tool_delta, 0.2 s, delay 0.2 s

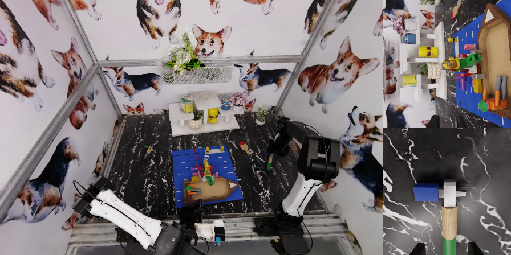R 445 802 498, 1 100 1, 90 0 -44, 35. L 18 631 187, 43 39 82, 1 90 -43, 16. Camera 863, -1 75 66, 100 2 0

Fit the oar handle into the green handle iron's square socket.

R500501508500500500501 L500500500500500500499
